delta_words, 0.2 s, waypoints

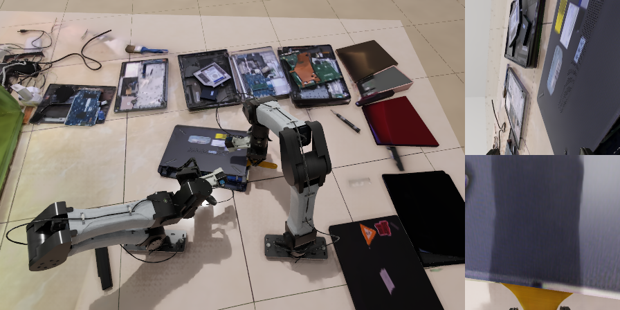R 81 815 445, -5 98 -21, 17 21 96, 27. L -128 756 392, 3 35 93, 21 91 -35, 52. Camera 882, 0 87 50, 100 0 0

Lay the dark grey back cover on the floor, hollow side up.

R right 1 down 5 away 2 tipnear 6 ccw 1 tipleft 1 close 27 L right 5 down 14 near 4 tipaway 3 cw 3 tipleft 7 open 1
